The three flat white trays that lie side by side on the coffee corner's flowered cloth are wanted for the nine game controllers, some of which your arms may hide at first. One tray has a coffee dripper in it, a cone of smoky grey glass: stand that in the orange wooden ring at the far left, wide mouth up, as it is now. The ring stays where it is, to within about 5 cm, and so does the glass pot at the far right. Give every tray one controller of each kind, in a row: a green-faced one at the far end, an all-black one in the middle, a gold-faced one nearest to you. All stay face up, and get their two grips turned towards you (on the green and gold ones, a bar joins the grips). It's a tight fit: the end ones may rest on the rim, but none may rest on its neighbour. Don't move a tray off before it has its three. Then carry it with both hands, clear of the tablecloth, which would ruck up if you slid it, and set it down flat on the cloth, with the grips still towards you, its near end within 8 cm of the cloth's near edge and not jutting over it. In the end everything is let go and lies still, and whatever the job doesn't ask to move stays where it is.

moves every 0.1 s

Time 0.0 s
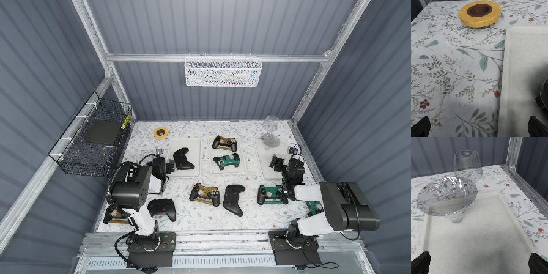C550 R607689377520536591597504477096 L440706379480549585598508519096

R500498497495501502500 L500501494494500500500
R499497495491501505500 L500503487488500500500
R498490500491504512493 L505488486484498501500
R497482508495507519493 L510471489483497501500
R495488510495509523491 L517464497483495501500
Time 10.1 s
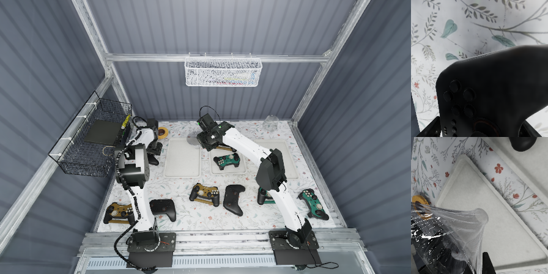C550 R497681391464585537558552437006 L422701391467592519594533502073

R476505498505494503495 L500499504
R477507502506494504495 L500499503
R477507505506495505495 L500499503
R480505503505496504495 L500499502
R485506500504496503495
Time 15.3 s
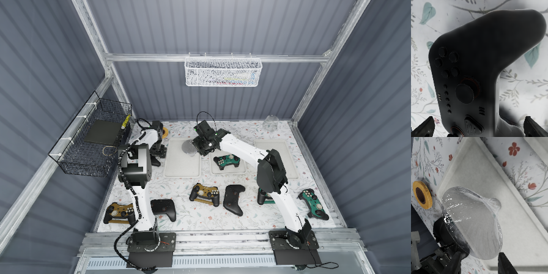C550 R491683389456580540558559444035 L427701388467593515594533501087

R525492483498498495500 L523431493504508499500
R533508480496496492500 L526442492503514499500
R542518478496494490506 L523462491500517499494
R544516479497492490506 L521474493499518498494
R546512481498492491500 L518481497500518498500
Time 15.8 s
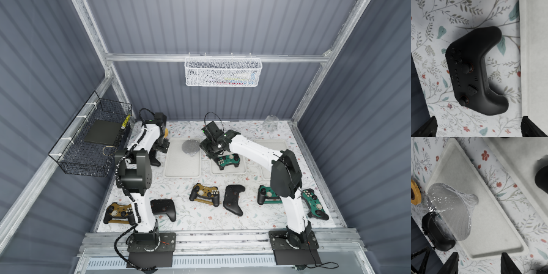C550 R503682381461585536565553445041 L435687387470593522594533488082

R533506487499493494500 L515484497500514498500
R532507486499492495500 L516484497501515497500
R533510483498491494500 L517486496501516497500
R542515478496490492500 L518487496501517497500
R534513483497492493500 L516488496501515497500
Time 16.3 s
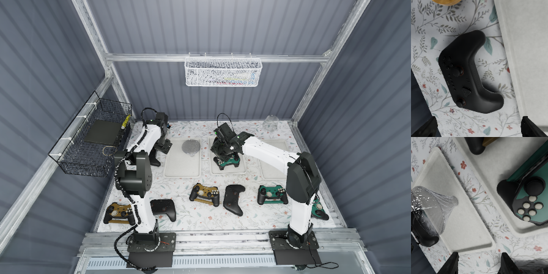C550 R517681376463586534571550450041 L438685387474593524591532473082

R534512481496491493508 L517489497502515498493
R536514478496490492508 L517489496502516498493
R543516473494489491500 L518489496502518498500
R537515478494491492500 L516487498502515497500
R537515477494491492500 L516487498503515497500
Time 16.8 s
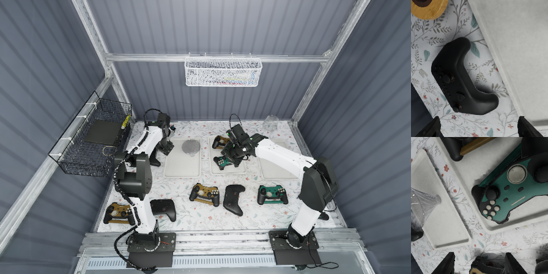C550 R529680371465588532577546456048 L442685386478594527585532459075

R538517474493490492500 L517488498503516498500
R545520469492490490500 L519488496503518498500
R537517474493491492500 L517488498503515498500
R536516473493491492507 L516488498503516498493
R538517471492490492507 L517488498503517498493
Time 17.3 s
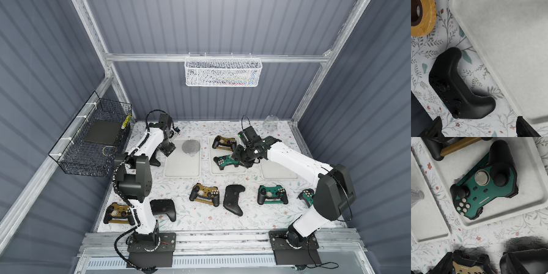C550 R542680366468590529583542462053 L446685385482594530578532446071

R544519468491489491500 L519488497503518498500
R536518472491491492500 L517488497503515498500
R535517471491490493500 L517487498504516498500
R537518469490489493500 L517488497504517498500
R544519465489488492500 L519488497504518498500
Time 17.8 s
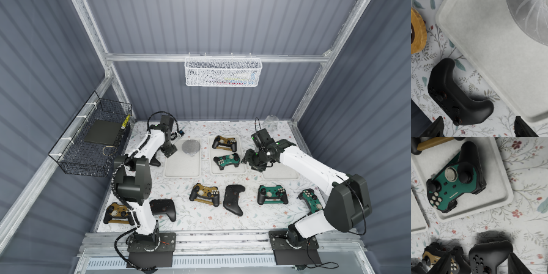C550 R557680360472592526588536468055 L449685385487594533568533434069

R535518470490490493500 L517488498504515498500
R533517468490489493508 L517488499504515498493
R535518466489488494508 L517488498504516499493
R541518463488488493505 L519488497505518499500
R533516468489490495500 L517487497505515498500
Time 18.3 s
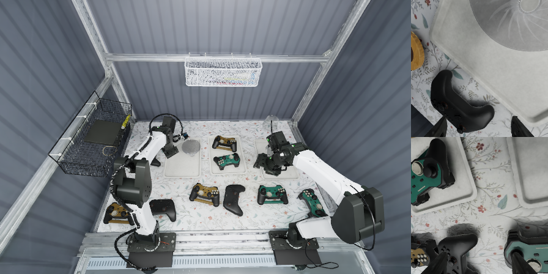C550 R572680355476594523592529475062 L453685384491593535556534425062

R530516467489489495500 L517487498505516498500
R532517465488488496500 L518487499505517499500
R539518462487488495500 L520488498505519499500
R528516466488490496500 L518488498505515498500
R526515465488488497507 L517487498506515498493
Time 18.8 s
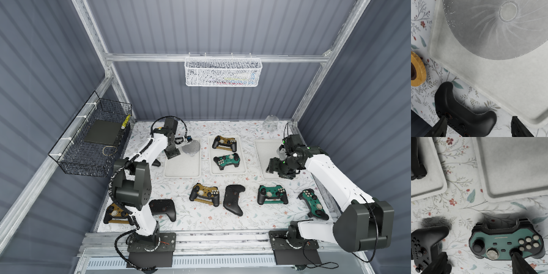C550 R585681349481596520596523482064 L457685384495592538543537417061

R529515464488487498507 L518487498506516499493
R537515462487487497500 L520487498506519499500
R525515466487489499500 L518487499506515498500
R521514466487487499505 L517487499506515499500
R525514465487487499500 L518487498506516499500
